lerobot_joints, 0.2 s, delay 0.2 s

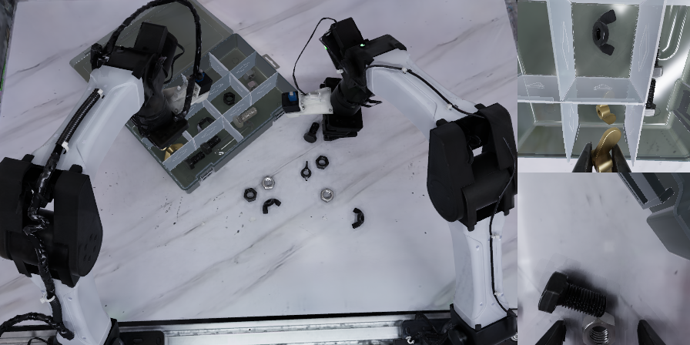R joints 21 133 104 -56 -11 -68, 418 -114 16, 0 20 -98, 100 -2 0, 59. L joints -16 116 92 -64 1 34, 377 200 82, 4 -1 -100, -76 -66 -2, 18. Camera 12 40 901, 33 -1 -94, -4 -100 0
{"right_j1.pos": 21.0, "right_j2.pos": 132.6, "right_j3.pos": 103.5, "right_j4.pos": -56.2, "right_j5.pos": -10.7, "right_j6.pos": -68.3, "right_grip.pos": 63, "left_j1.pos": -15.7, "left_j2.pos": 115.9, "left_j3.pos": 92.1, "left_j4.pos": -64.3, "left_j5.pos": 0.5, "left_j6.pos": 33.8, "left_grip.pos": 19}

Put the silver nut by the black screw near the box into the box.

{"right_j1.pos": 21.0, "right_j2.pos": 132.6, "right_j3.pos": 103.5, "right_j4.pos": -56.2, "right_j5.pos": -10.7, "right_j6.pos": -68.3, "right_grip.pos": 64, "left_j1.pos": -15.6, "left_j2.pos": 115.1, "left_j3.pos": 90.4, "left_j4.pos": -61.7, "left_j5.pos": 0.1, "left_j6.pos": 35.2, "left_grip.pos": 3}
